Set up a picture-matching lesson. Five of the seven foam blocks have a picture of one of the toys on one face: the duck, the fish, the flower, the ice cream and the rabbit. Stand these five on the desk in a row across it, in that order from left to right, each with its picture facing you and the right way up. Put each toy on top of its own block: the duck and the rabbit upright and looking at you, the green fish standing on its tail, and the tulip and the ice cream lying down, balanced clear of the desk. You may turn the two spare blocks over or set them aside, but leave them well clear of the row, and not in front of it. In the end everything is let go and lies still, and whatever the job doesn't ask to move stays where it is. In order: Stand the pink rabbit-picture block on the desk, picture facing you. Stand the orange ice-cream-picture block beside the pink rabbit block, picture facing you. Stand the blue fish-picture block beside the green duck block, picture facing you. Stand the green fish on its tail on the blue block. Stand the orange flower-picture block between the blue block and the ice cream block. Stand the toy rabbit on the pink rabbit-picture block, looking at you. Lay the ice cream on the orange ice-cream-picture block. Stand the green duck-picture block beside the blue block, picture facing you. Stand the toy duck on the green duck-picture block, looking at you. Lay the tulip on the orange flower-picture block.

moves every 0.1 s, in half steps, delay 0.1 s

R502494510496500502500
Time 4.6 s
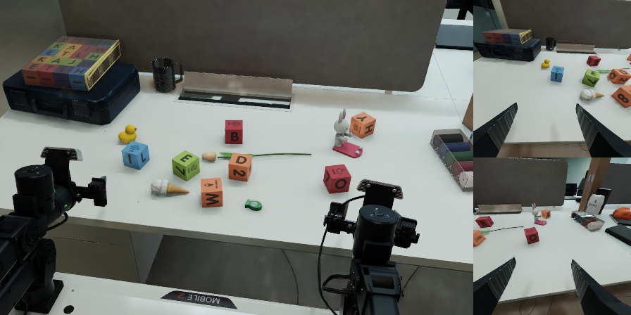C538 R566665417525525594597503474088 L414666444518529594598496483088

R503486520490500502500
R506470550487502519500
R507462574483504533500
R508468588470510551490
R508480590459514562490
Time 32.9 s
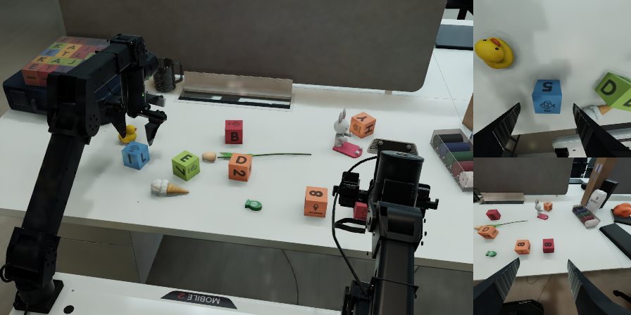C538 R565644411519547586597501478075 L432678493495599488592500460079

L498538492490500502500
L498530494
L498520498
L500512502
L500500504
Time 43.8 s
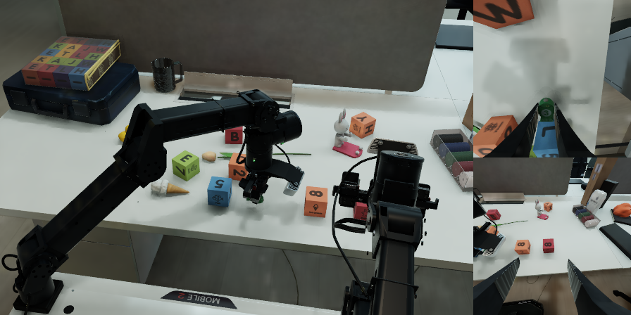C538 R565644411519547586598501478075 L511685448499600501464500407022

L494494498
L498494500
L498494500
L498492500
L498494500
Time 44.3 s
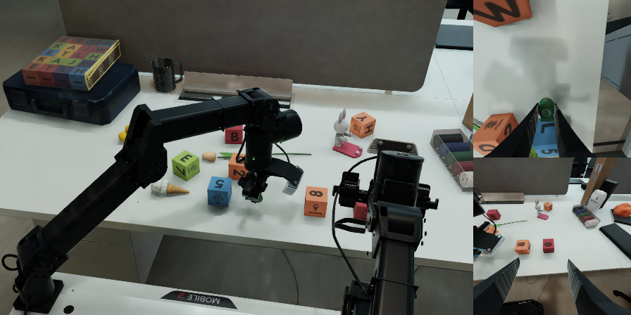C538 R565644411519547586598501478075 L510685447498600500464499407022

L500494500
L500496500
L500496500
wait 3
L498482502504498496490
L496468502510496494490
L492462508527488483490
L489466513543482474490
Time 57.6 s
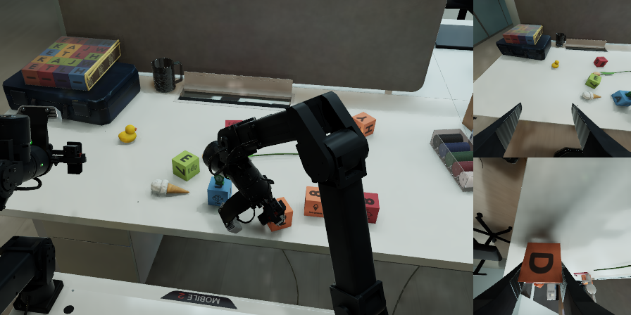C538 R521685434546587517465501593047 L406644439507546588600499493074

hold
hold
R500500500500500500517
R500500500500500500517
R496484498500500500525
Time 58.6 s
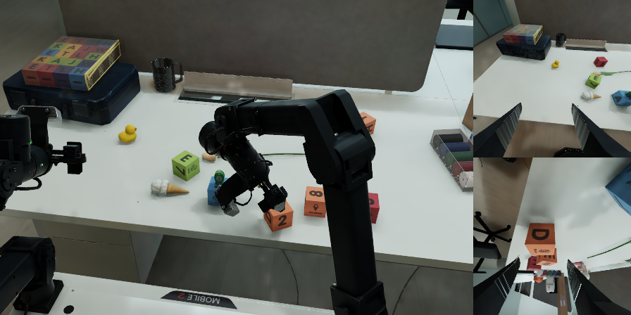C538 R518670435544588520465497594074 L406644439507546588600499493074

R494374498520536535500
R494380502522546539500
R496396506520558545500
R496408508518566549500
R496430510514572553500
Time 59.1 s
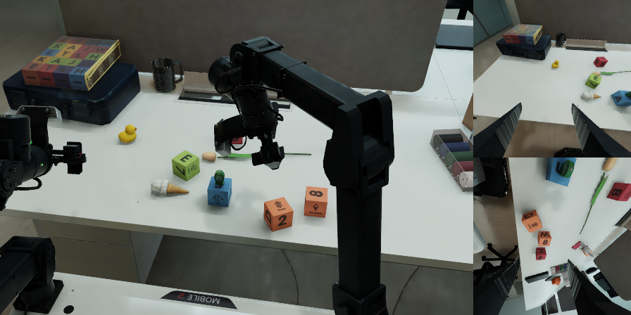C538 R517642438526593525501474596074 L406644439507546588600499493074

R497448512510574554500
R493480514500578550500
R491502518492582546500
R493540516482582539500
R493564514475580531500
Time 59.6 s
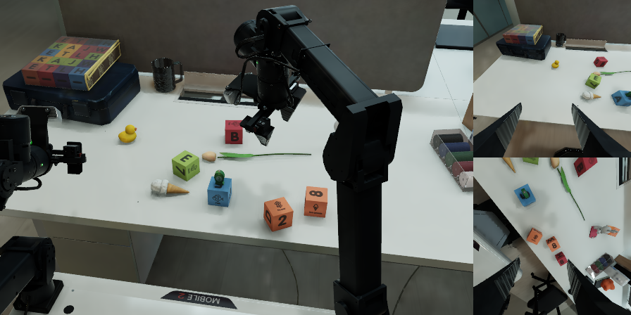C538 R518635442507598520564481574074 L406644439507546588600499493074

R493594512467568520500
R490612508465558512500
R494616500464540502500
R494606496466526496500
R494572494472514495500
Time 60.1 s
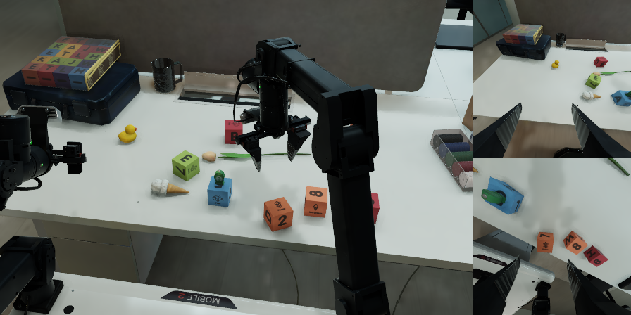C538 R519659444505599491591499540074 L406644439507546588600499493074

R496542492476506495500
R496512494488504499500
R498500492494502500500
R496494496
R496494496
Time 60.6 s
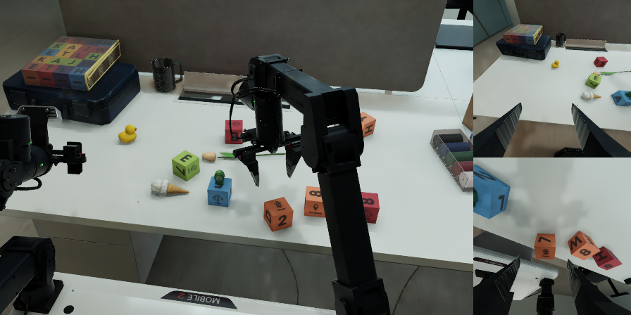C538 R518668443508597478593500537074 L406644439507546588600499493074

R496496498
R496498496
R496498498
R498498498
hold
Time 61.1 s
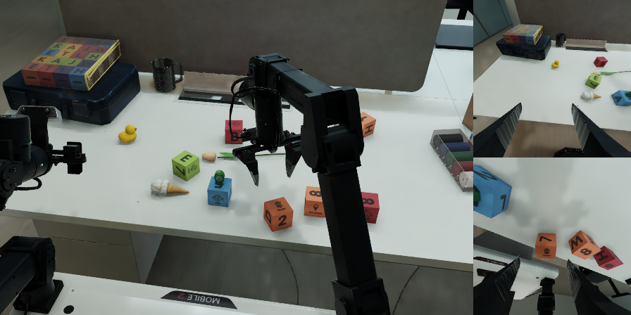C538 R518667443508597478593501537074 L406644439507546588600499493074

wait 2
R504518492494500498500
R507538484486500495500
R509556480482500493500
R509566478480500491500
R509560480480500491500
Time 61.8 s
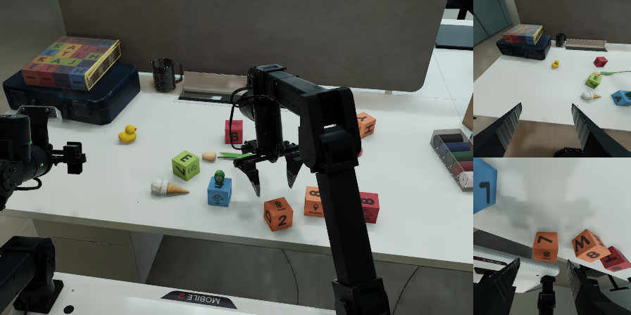C538 R519674440511594469593501536074 L406644439507546588600499493074

R509554482482500493500
R507540486490500496500
R506532490
R502522496
R502514498
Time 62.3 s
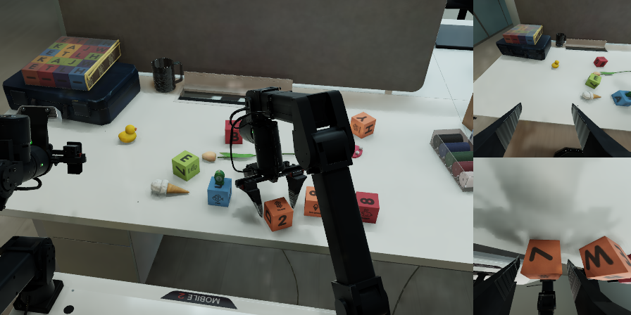C538 R521685436515590459593501536074 L406644439507546588600499493074

R500506500
hold
R500498500502500500460
R500498500500500500460
R500498500500500500468
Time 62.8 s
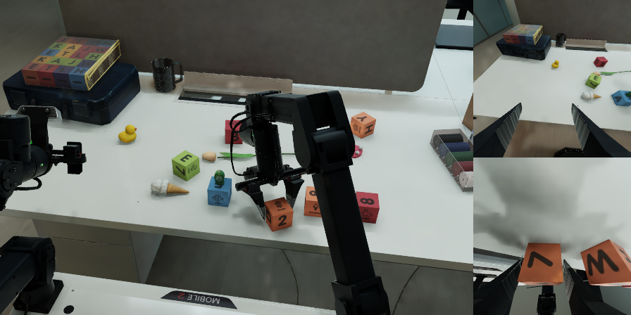C538 R521686435514590459593501536054 L406644439507546588600499493074

R500498500500500500481
R500498500500500500482
R500500500500500500482
R500484500
R502468500
R502454498
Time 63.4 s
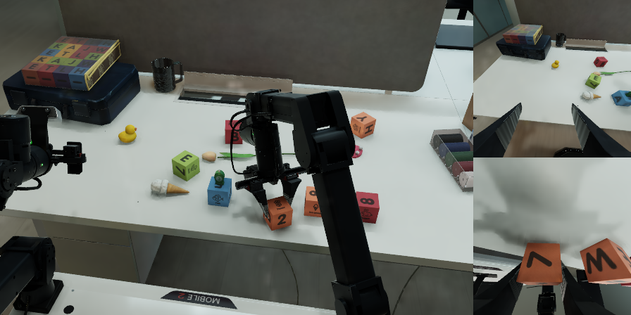C538 R521684436514590460593501536047 L406644439507546588600499493074

R502450496
R502468496
R502486496
hold
hold
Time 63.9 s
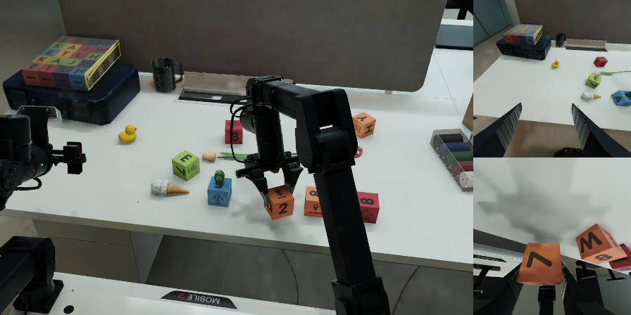C538 R521677436514590460593501536047 L406644439507546588600499493074

hold
R498486502510498500490
R498472504520498501490
R495472518550494498490
R493484530574494493490
R488494543590498494490
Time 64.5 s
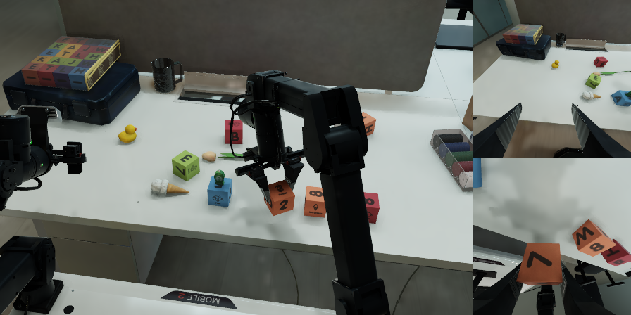C538 R521673435516596478592494538047 L406644439507546588600499493074

R486500551596504502490
R487502555597512510490
R485498557599518515490
R483496557595524522490
R483492555593526528490
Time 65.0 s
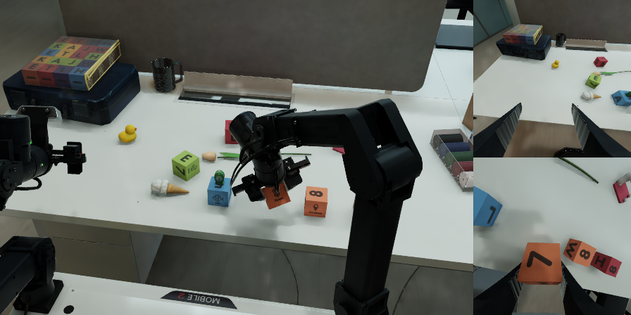C538 R519675440515589544594474522047 L406644439507546588600499493074

R484492551588528532490
R486490547582530536490
R490502541570528535490
R492514534560526533490
R495520524539518524490
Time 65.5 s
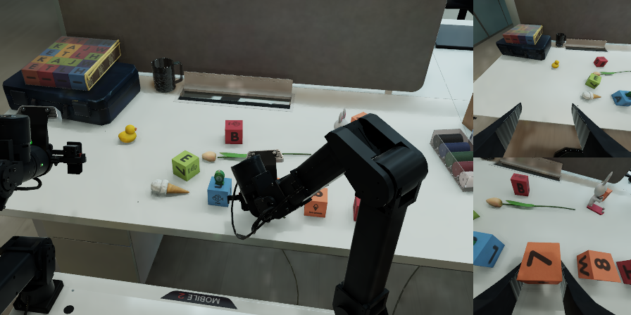C538 R517680446512555583599489493047 L406644439507546588600499493074

R497516518525510517490
R499510512514506509490
R502506506508506504490
R504498504506504502490
R504498504506504502490
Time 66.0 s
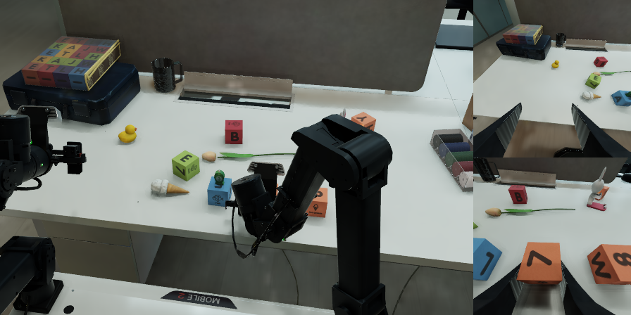C538 R516685449512545588599498487047 L406644439507546588600499493074

R504496504506504502490
R504496504
R504496502
R504496502
R502496502
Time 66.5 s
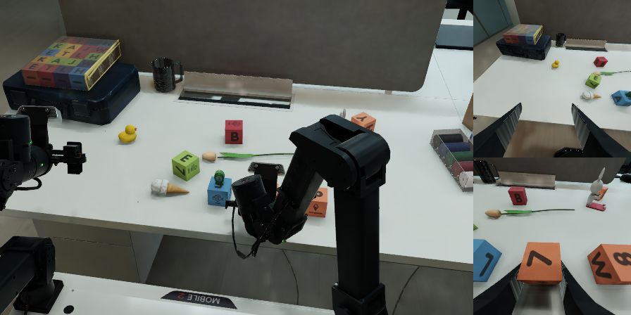C538 R516685449512544589599499487047 L406644439507546588600499493074

hold
hold
hold
R500498500500500500517
R500498500500500500517
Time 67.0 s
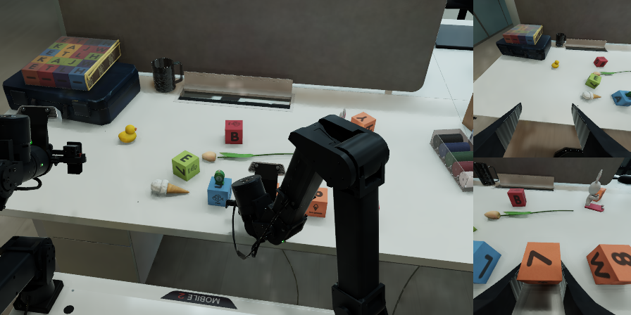C538 R516685449513543589599499486049 L406644439507546588600499493074

R500486492500498500524
R497472482500494500514
R503430482496490496507
R509400486490488492500
R531392513479486485500
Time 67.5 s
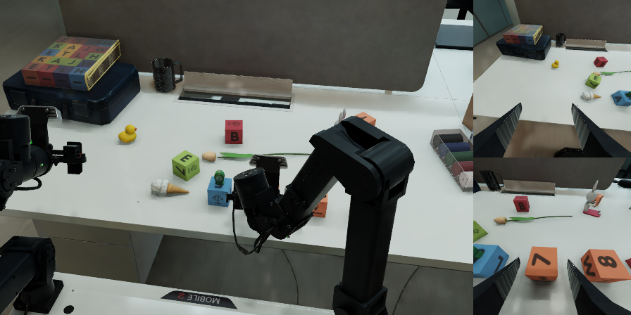C538 R516675447510542590599500489074 L406644439507546588600499493074

R550406534471486477500
R566426549463484474500
R571436555461480476500
R579448560459474480500
R581456562459470484500
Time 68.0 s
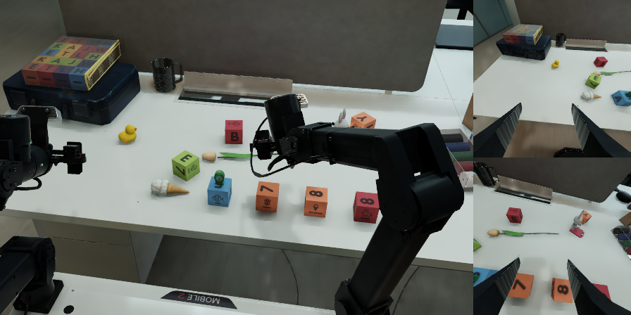C538 R531651459510558581599486498074 L406644439507546588600499493074

R585466562461466490500
R585468560466462496500
R585474560472458503500
R585478558476454509500
R587490556485450515500
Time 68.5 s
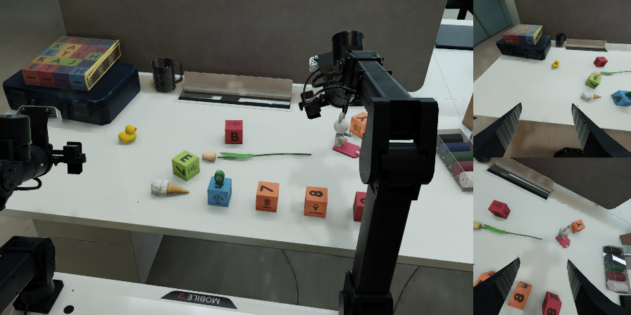C538 R555640478496575565596485524074 L406644439507546588600499493074

R587498554493448518500
R584516548503446524500
R580528542511446528500
R551558530515454525500
R521580517515462521500
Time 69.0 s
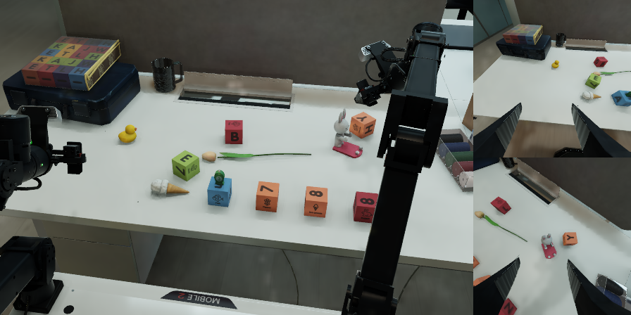C538 R580645493463572559584498555074 L406644439507546588600499493074

R489556517513472513500
R479530517510482508500
R480504507506490506500
R484494503504494506500
R490492496502496508500
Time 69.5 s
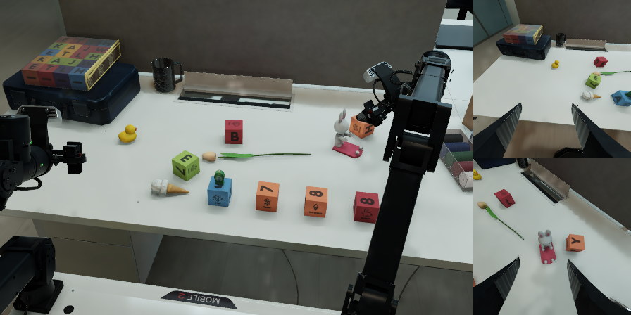C538 R581657496452567556575499566074 L406644439507546588600499493075

R492492496502496506500
R492492496502496506500
R492490496502496506500
R494492496
R498496496
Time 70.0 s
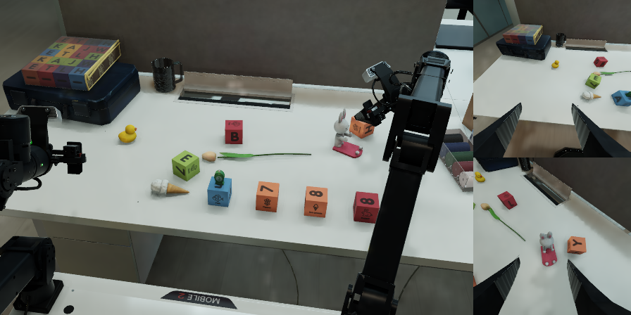C538 R580656496449566556574500567074 L406644439507546588600499493075

hold
hold
hold
hold
R487522515
R475544531500502500500
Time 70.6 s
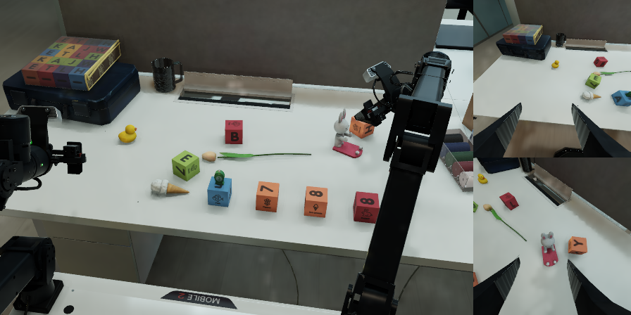C538 R579656496449565556574501567074 L406644439507546588600499493075

R475544531
R476552533500506500500
R478558537500506498500
R484552535500506498500
R480548533
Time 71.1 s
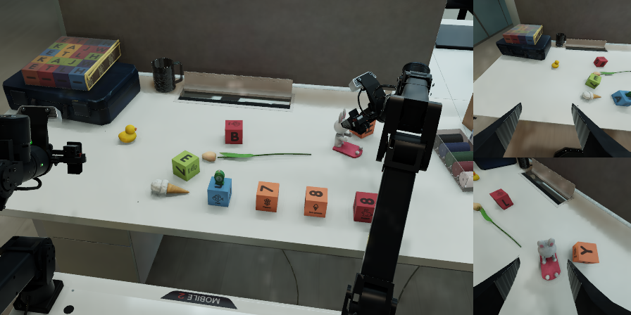C538 R573667502449564557575501567074 L406644439507546588600499493075

R481550533500506498500
R487544529500506498500
R491536522
R495522514
R498516510
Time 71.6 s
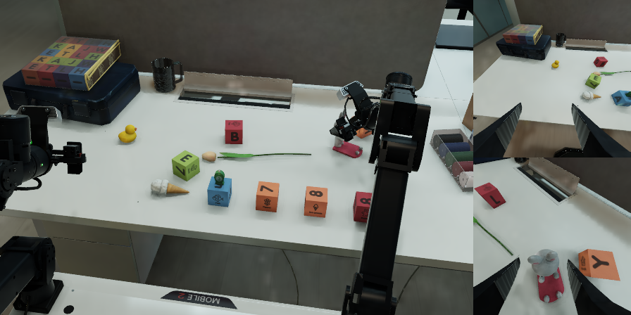C538 R568676508449564557575501566074 L406644439507546588600499493075

R502512508
R502510506
R502508504498504498460
R502506504500504498460
R502504504500502498463
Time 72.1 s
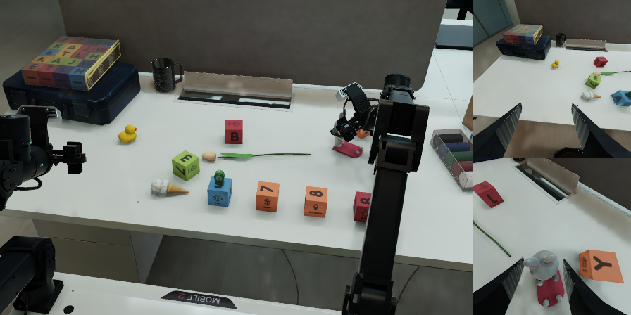C538 R568677508450564558576501565052 L406644439507546588600499493075

R502504502500502498482
R502504502500502498482
R502504502500502498482
R502488500
R502472498
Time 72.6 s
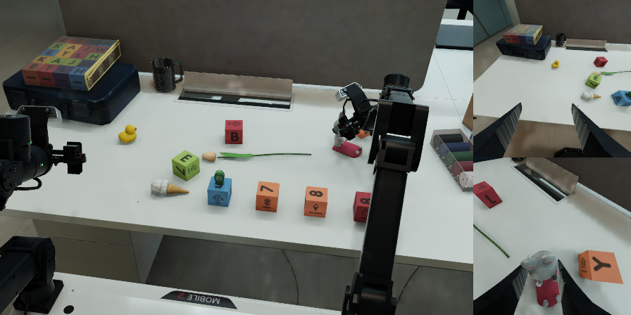C538 R568677509450564558576501565043 L406644439507546588600499493075

R502456498
R498440500
R498452500
R496474498
R496486496
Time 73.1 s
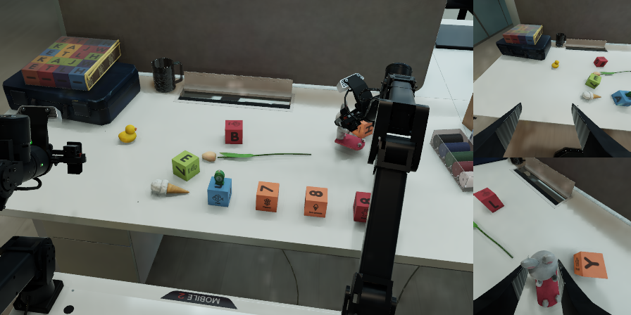C538 R569671509452566558577500564043 L406644439507546588600499493075

R498486498
R498484500
R498484500
R498484500
R496488500
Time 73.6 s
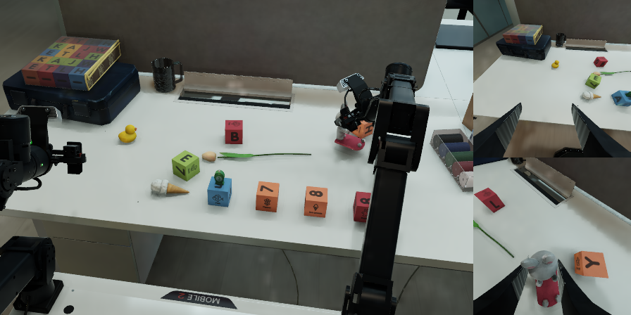C538 R569670509452566558577501564043 L406644439507546588600499493075

R496494500
hold
hold
hold
hold
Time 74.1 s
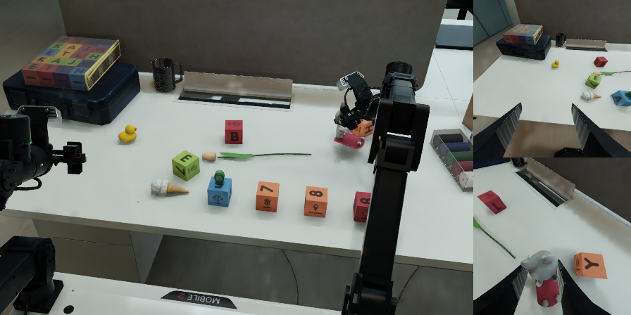C538 R568669509451565558577501564043 L406644439507546588600499493075

R502482490498504500490
R503466480496510498490
R507462438490532494490
R513472401484552491490
R519476387488566491490
R523478385492570492490
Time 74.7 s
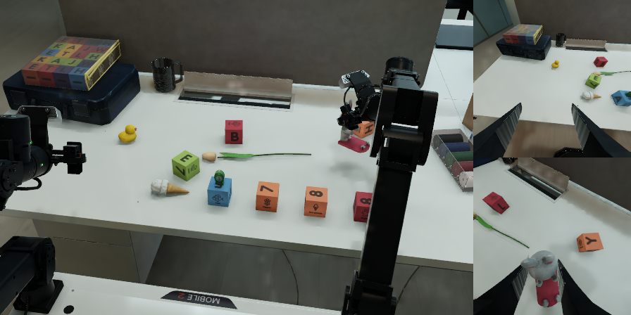C538 R568662493465571561588502547043 L406644439507546588600499493075

R527486383496574494490
R527490381500576496490
R526492379508576498490
R526494379512574499490
R527504391516566499490
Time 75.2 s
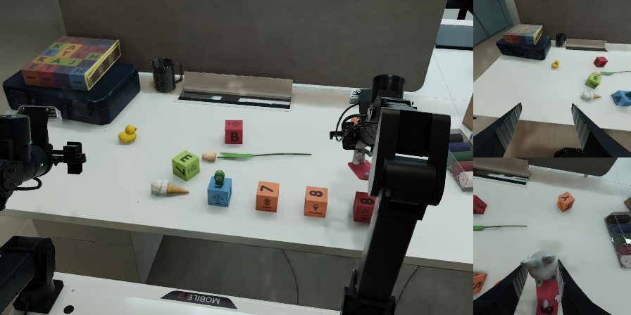C538 R570657462504572569600499495043 L406644439507546588600499493075

R526514405516560499490
R523530439512542499490
R519536467510528500490
R516534489506516498490
R514526497504512498490
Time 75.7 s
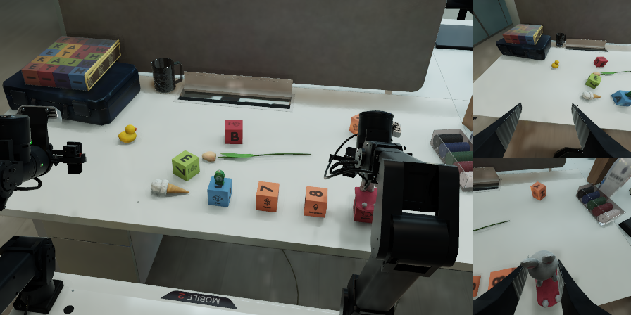C538 R572662444525566570594501465043 L406644439507546588600499493075

R512516501502508496490
R512516501500506496490
R512510501500506496490
R510508502498506496490
R510506500498506496490
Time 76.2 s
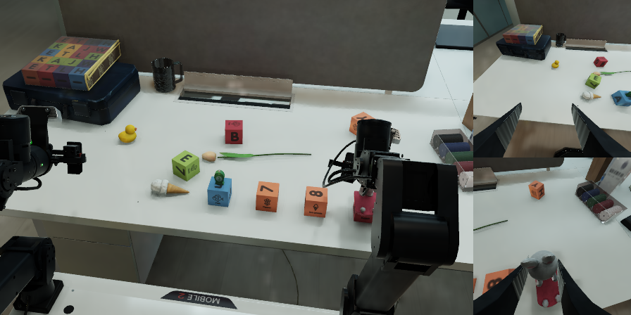C538 R572665444526565571593502463043 L406644439507546588600499493075

R512506499498506496490
R512506499500506496490
R512506499498506496490
R508504500
R506502500
hold
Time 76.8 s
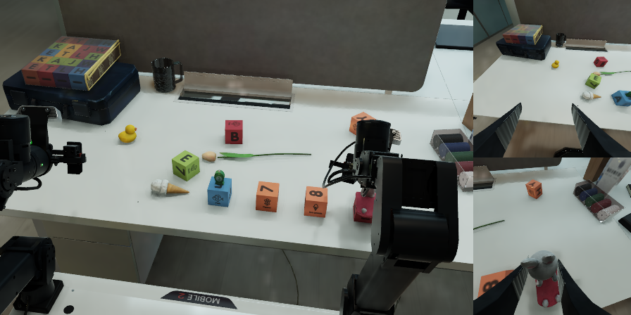C538 R573665444528565570592501462043 L406644439507546588600499493075

hold
hold
hold
R500500500500500500524 L505494512498502502500
R500500500500500500524 L507486524498504502500
R498500500500500500518 L524494537485526519500
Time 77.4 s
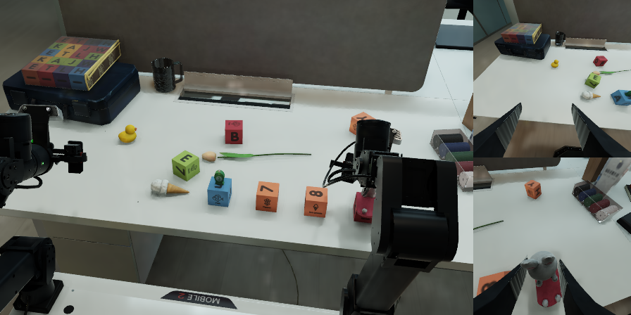C538 R573665444529565570592500461055 L407644440508548587600499492075

L540506546474548535500
R495488488500498500510 L554524544468566540500
R491474478500498500510 L556538533466574540500
R479444443502494500505 L557544525468580534496
R472424413502490500500 L559546523469584527500
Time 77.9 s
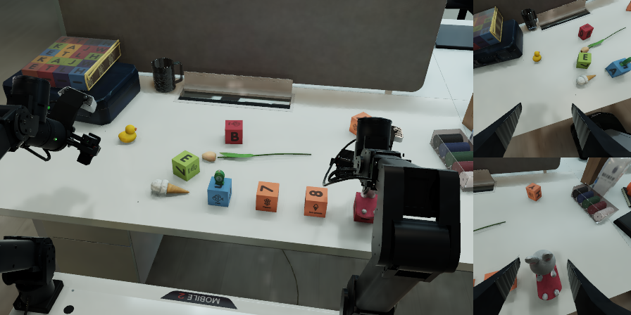C538 R573661442529564571592501462074 L417648451525571566586516451074

R469422387504486500500 L561548521475588517500
R464436376506480500500 L563548519478590509500
R468454379514478495500 L567548517480590497500
R475464389522476489500 L567548517483590489500
R485502437514484489500 L569552513489582480500
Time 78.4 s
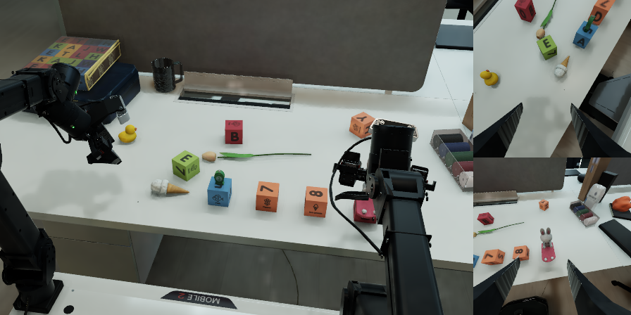C538 R567641416523552583596503472074 L431661459549584523534506406071

R489536478504488494500 L568554507491574476500
R496534500498494498500 L552540498495550482500
R496510504 L538528492497528488500
R496498504 L522510491500512494500
R496502502 L512500493500506494500
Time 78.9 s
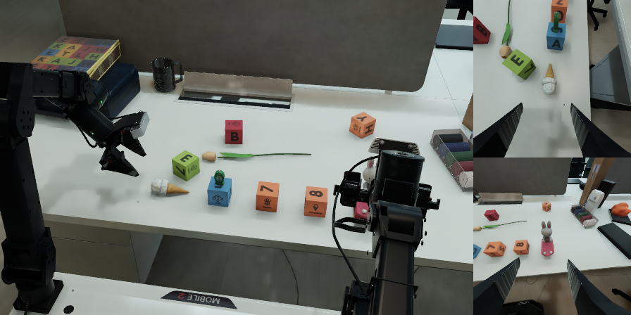C538 R566644410520547586597501476074 L442672462562578496494500400071

R496502502 L506496492
R496504502 L504496490
R498502502 L504496490
L504496490
L504498492
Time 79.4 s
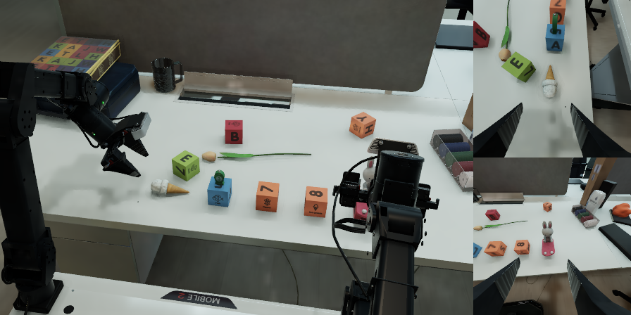C538 R565644410519547586597501477074 L443672462563578496492501400071

L502498494
L502498496
hold
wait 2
L514520499
L528542501
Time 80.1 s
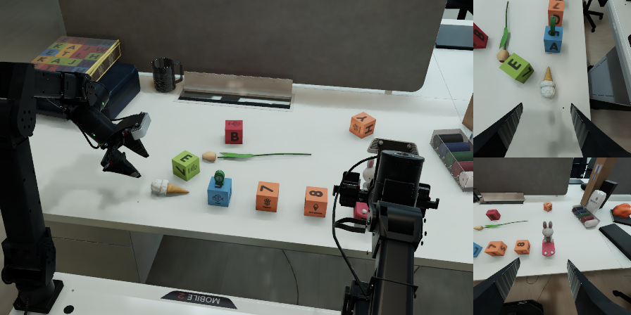C538 R565644411519547586597501478074 L444672461564577494492500400071

L540558504
L542564508
L538560508
L532554509
L522540509
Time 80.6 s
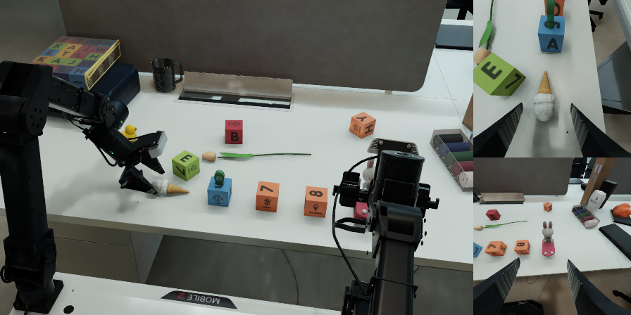C538 R565644411519547586597501478074 L453685460564576493490499400071

L516532507
L510522508
L504518506
L500512506
L498508506
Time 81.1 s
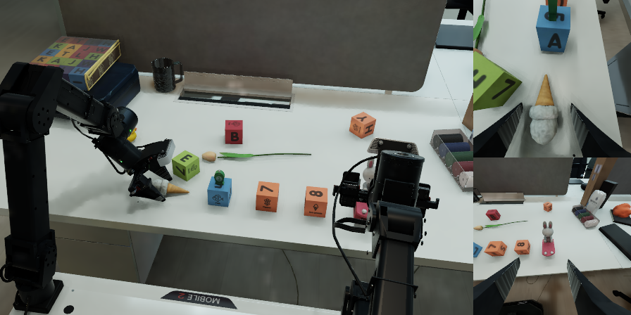C538 R565644411519547586597501478074 L456690460565576494491500400071

L498508504500500504460
L498508504500500504460
L498506504500500504462
L498502504500500502480
L498502502500500502484
